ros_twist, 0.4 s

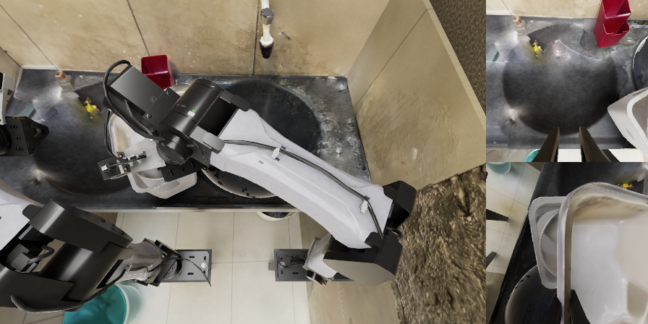R 202 154 261, 26 38 -89, 85 35 40, 7. L 253 426 265, 63 0 -77, 0 -100 1, 21. Camera -5 14 701, 40 -2 -92, -1 -100 2

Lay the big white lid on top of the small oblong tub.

right_twist: {linear: {x: -0.013, y: 0.027, z: 0.001}, angular: {x: 0.01, y: 0.01, z: 0.06}}
right_gripper: {position: 0.000}
left_twist: {linear: {x: 0.000, y: 0.000, z: 0.000}, angular: {x: 0.00, y: 0.00, z: 0.00}}
left_gripper: {position: 0.022}
